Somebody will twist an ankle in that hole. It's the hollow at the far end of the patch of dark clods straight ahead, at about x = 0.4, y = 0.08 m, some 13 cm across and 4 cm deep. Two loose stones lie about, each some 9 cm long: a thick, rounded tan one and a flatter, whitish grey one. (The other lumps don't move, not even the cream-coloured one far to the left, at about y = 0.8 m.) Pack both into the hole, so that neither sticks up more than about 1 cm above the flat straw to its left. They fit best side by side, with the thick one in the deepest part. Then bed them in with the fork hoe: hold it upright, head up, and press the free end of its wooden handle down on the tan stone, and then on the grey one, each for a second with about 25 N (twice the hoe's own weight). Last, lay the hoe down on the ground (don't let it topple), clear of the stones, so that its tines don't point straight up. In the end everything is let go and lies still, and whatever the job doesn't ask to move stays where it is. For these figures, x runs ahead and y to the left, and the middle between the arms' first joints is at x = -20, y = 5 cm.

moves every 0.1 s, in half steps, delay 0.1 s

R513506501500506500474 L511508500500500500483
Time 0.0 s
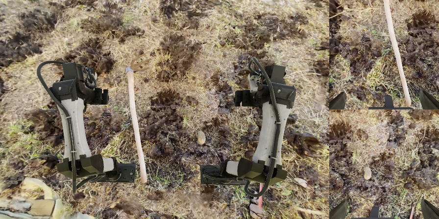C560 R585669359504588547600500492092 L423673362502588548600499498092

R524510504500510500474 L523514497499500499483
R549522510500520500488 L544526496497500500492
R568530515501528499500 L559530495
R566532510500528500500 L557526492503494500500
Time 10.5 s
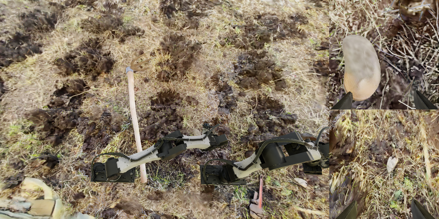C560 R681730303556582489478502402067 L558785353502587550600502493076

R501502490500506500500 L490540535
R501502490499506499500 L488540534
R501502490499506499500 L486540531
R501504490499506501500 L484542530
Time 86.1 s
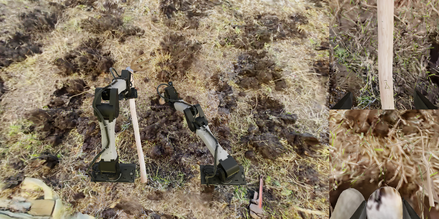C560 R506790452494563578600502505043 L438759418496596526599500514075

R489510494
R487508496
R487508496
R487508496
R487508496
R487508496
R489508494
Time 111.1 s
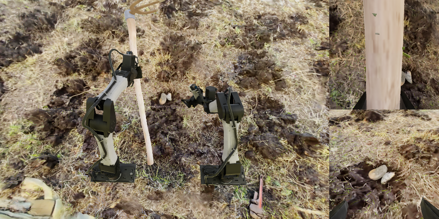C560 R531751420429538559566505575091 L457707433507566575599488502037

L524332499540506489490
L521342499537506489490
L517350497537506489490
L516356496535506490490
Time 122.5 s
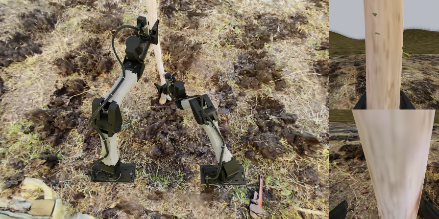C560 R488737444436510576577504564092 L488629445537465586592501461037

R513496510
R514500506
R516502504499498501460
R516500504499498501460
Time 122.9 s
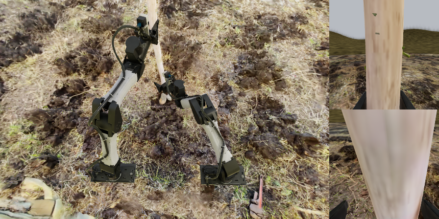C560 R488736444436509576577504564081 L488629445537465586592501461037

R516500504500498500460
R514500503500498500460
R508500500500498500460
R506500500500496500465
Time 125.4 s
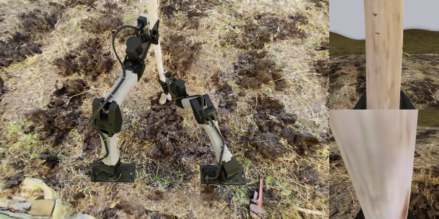C560 R489736446435506576576502565035 L489629445537464586592502461037

R496592496490502501490 L517572523496500504490
R496602493486502500490 L517578528493500504490
R496604493486502497490 L515578527493500504490
R496602493486502497490 L518574524496502504490
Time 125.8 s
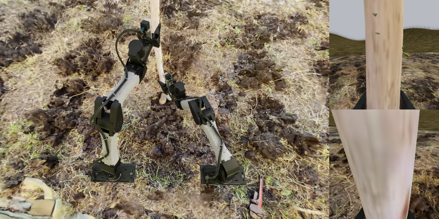C560 R488742447435503576576502565035 L491634446538464585592505461037

R497592489486502497490 L517564520
R497588489487502496490 L517560517
R497584489487502496490 L517554514
R497582489490502496490 L515552513
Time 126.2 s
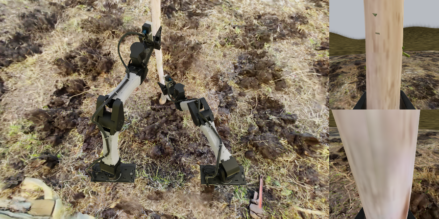C560 R488747448434503575575503566035 L492639448538466586592505461037

R497582489489502494490 L515552513
R497584486489502494490 L517552514497502503490
R497584486489502494490 L515550513
R494584486489502494490 L517550511
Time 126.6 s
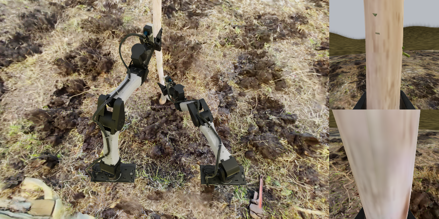C560 R488749449434502575575504566035 L492642449539466586592506461037

R496580484489502494490 L515546510
R497576483489502494490 L514542509
R497572483489502491490 L513538507
R497570483489502491490 L511534506
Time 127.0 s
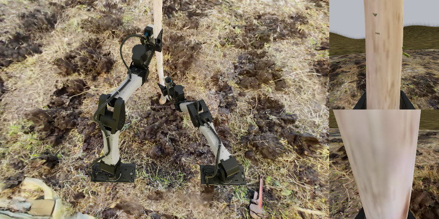C560 R488751449434502575575504566034 L493643449539467586592506461037

R497568483490502493490 L511534506
R497568483490502493490 L511534506
R497568483489502491490 L511534506
R497568483489502491490 L511534506
R497568483490502493490 L511534506
R497568483490502493490 L511534509
R497568483487502493490 L511532509
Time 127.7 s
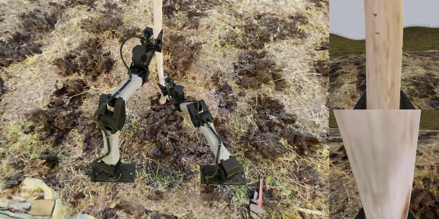C560 R488752449434502575575504566034 L493644449539465585592506461037

R494564483489502494490 L510526507
R493556484490502493490 L507520504
R493556484490502493490 L507518504
R493556484490502493490 L507520504
R493556484490504493490 L507518504
R493556484490504493490 L507518504
R493556484490502493490 L507518504
R494556486490504493490 L507518504
R493556484490504493490 L506518506
R493556484490504493490 L507518504
R493556484490504493490 L504518504
R493556484490504493490 L507518504
R493556484490504493490 L506518506
R497552489492504494490 L506516503
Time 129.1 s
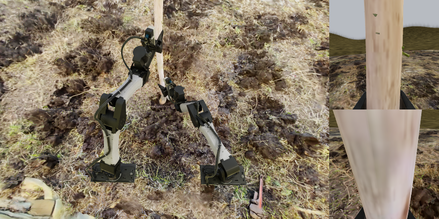C560 R488753448434503575575504566034 L493646450539466586592506461037

R499546490492504494490 L504512501
R499536493494504494490 L503504500
R500528494497504494490 L503496497
R500524497497504494490 L501494496
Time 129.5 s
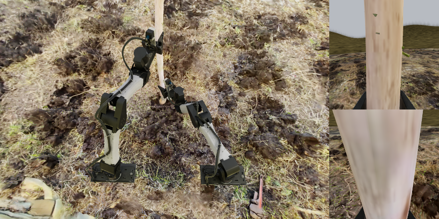C560 R488756447434505575575506566034 L494648451539467586592506461037

R500524497497504494490 L501494496
R501536496497504494490 L504506499499500501490
R500548494497504494490 L506520500
R503560494494504494490 L507532501
R503568492494504494490 L508540503497500503490
R501566493494504494490 L508540503
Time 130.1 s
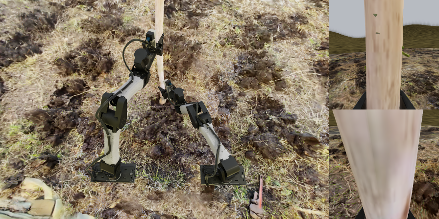C560 R488760447434505575575506566034 L494652451539468586592506460037

R501562496494504494490 L508536500497500503490
R503546497497504494490 L508524500
R503544494496504493490 L508524503496500504490
R504550493492504491490 L508536509491502506490
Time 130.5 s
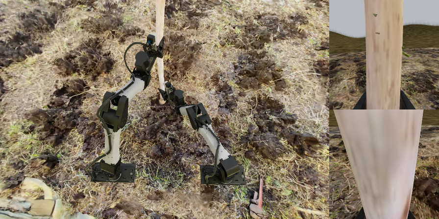C560 R488763447433504574574506567034 L494655451539468586592506460037

R506554492492504491490 L510546513489502506490
R504556490492504491490 L510554516486500506490
R504558490490504490490 L511560517484500507490
R506562489490504490490 L511566520484500507490
R506560489490506490490 L511566520484500507490
R506562489490506490490 L513570521483500508490
R506566489487504490490 L513576524482500507490
R507568487487504490490 L514582526480500508490
R507568487487504490490 L515586527479500510490
R507568487487506490490 L515586527480502508490
R507568487487506490490 L515586527480502508490
R507568487487504490490 L514586528480500508490
R507570487487504490490 L515586527480500508490
R507568487487506490490 L515586527480500508490
R507568487487506490490 L515586527480500508490
R507568487487506490490 L515586527480500508490
R507570487487504490490 L515586527480502508490
R507568487487506490490 L515584527480502508490
R507568487489506489490 L513582524480500508490
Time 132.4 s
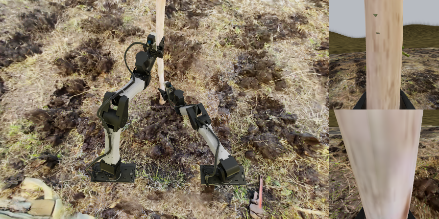C560 R488763447433504574574506567034 L495655451539468586592506460037

R506570486489506489490 L513580524480500508490
R506570486489506489490 L511580523480500508490
R510580485486504489490 L511580523480500508490
R513588482485504487490 L511578523480500508490
R513594479483504486490 L511578523480500508490
R516598476482504487490 L511578523482500507490
R517604475480504486490 L511576523482500507490
R519610473480504486490 L511576523482502507490
R520614472479504484490 L513576521482502507490
R520618469477504486490 L511576523482500507490
R517618469477504486490 L511576523482500507490
R517618469477504486490 L511576523482500507490
R517618469479504484490 L513576521482502507490
R517618469477504486490 L513576521482502507490
R517618469479504484490 L510574521482500507490
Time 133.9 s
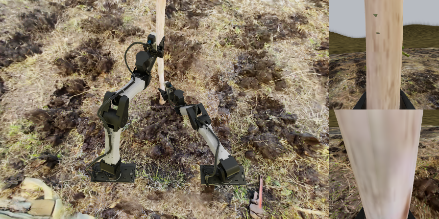C560 R488763447433504574574507567034 L495655451539468586592506460037

R517618469479504484490 L510574521482500507490
R517618469479504484490 L508574520482500507490
R517618469479504484490 L508574520482500507490
R517618469479504484490 L508574520482500507490
R517618469479504484490 L508574520482500507490
R517618469479504484490 L508574520482500507490
R517618469479504484490 L510574518482500507490
R519618470479504484490 L508572517483500508490
R519618470479504484490 L508570517484502507490
R517618469479504484490 L508570517484502507490
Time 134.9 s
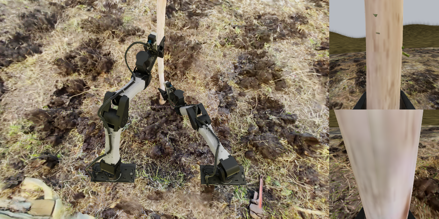C560 R488763447433504574574507567034 L495655452540468586591507460037

R517618469479504484490 L506570517484500507490
R517618469479504484490 L506570517484500507490
R517618469479504484490 L506570517484500507490
R517618469479504484490 L506570517484500507490
R517618469479504484490 L506570517484500507490
R517618469479504484490 L507568516484500507490
R517618469479504484490 L507568516484500507490
R519618470479504484490 L506566514486500506490
R519618470479504484490 L507566516486500506490
R517618469479504484490 L506566514484500507490
R517618469479504484490 L506566514484500507490
R517618469479504484490 L506566514486500506490
R517618469479504484490 L506566514484500507490
R517618469479504484490 L506566514484500507490
R514596475483504486490 L504550510489500506490
R513574482489504489490 L501532504491500503490
R514574480487504487490 L500534506491500503490
R514576480487504487490 L501536507491500503490
R513576479487504487490 L501536507491500503490
R511578480487504487490 L501536507491500503490
R511578480487504487490 L501536507491500503490
R511576480487504487490 L501536507491500503490
R513576479487504487490 L500534506491500503490
R514576480487504487490 L500534506491500503490
R514578480487504487490 L500534506491500503490
R511578480487504487490 L500534506491500503490
R511578480487504487490 L500534506491500503490
R511576480487504487490 L500532506491500503490
R514576480487504487490 L500532506491500503490
R514576480487504487490 L501530504494500503490
R513578479487504487490 L501528504494500503490
R511578480487504487490 L500532506491500503490
R511578480487504487490 L500532506491500503490
R514576480487504487490 L501530504494500503490
R510550487492504489490 L500500497499500501490
R506522492496504493490 L499472493503500500490
R503498497500504494490 L499444484509500497490
R499472504503504497490 L494414477513500496490
R496446510507504499490 L492386472518498493490
R491420517511504500490 L487358465524498490490
R493424518511502500490 L483362466524498490490
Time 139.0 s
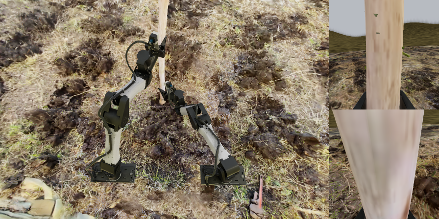C560 R489763447434505575575508566034 L497656452542470586591507458037

R493426518513502499490 L482364465527496490490
R491424517513502499490 L480364463528496489490
R491426517514502500490 L479364462528496489490
R493426518514502500490 L479364462528496489490
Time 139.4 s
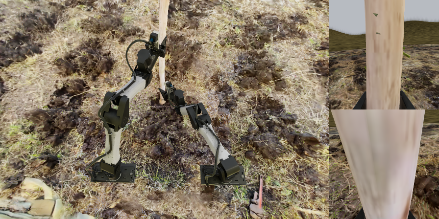C560 R489763447434506575575509565034 L498656452542472586591507458037

R493426518514502500490 L479364462528496489490
R493426518514504500490 L479364462528496489490
R493426518514504500490 L479364462528496489490
R493426518514502500490 L480368463528496489490
R491426517514502500490 L480370463528496489490
R491426517514502500490 L479374465528496489490
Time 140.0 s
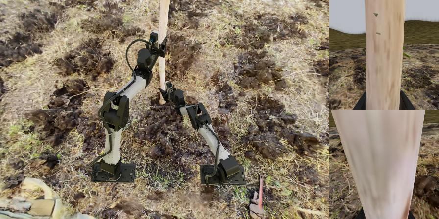C560 R489763447434506575575509565034 L498656452542473586590507458037

R491426517514502500490 L479374465528496489490
R491426517514502500490 L479374465528496489490
R491426517514502500490 L479374465528496489490
R491426517514502500490 L480374463528496489490
R493426518514504500490 L479376465527496490490
R493426518516504499490 L480380463527498490490
R494428520516504499490 L482380462527498490490
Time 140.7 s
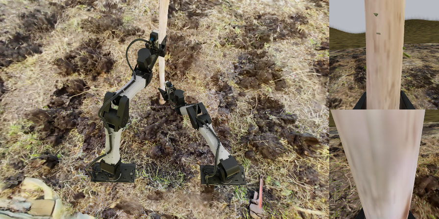C560 R489763447433506574575509566034 L498656453541473587591507459037

R494430520516504499490 L482382462527498490490
R494430520514504500490 L482382462528498492490
R494430520514504500490 L483382463528500492490
R494430520516504502490 L485382462528500492490
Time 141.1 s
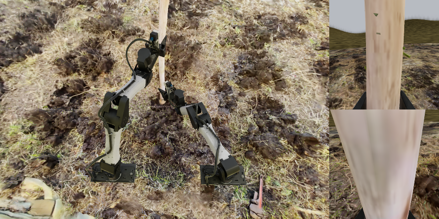C560 R489763446433506574574509566034 L497656453541473587591507459037

R494430520517504500490 L485382462528500492490
R494430520516504499490 L485382462528500492490
R494430520516504499490 L485382462528500492490
R494430520517504500490 L485382462528500492490
R494432520516504502490 L483388463527500490490
R496442518514504500490 L485398465523500492490
R496448516514504500490 L485408467520500492490
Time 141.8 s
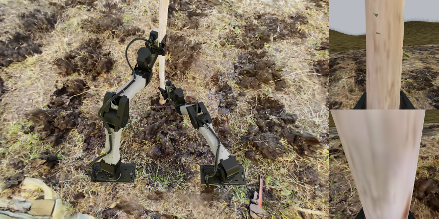C560 R488760447433505574574509566034 L498653452541471586591507459037

R496452513513504499490 L483412469520498492490
R496454513513504499490 L483414469520498492490
R496454513513504499490 L483414469518498493490
R496456513513504499490 L483416469518498493490
R496456513513504499490 L483416469518498493490
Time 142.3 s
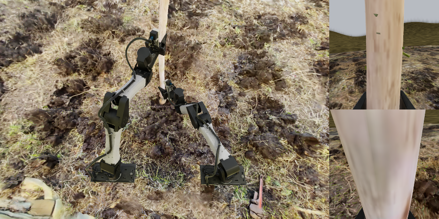C560 R488759448433505574575509566034 L498652452541470586591508459037

R496456513513504499490 L483416469517498492490
R513460513511504497490 L497422475516498493490
R531464511509504494490 L511426480513498493490
R528468511507504496490 L510428479513498493490
R532482507506502494490 L517440483510498493490
R535498504503502494490 L521460490506498494490
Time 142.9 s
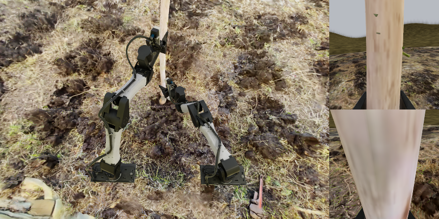C560 R490755448434504575575508566034 L500648451541468585591508459037

R535512499499502493490 L518472499503498494490
R530520499499502493490 L513480501503498494490
R533528499497504491490 L513490504500500494490
R534536497496504490490 L516498507
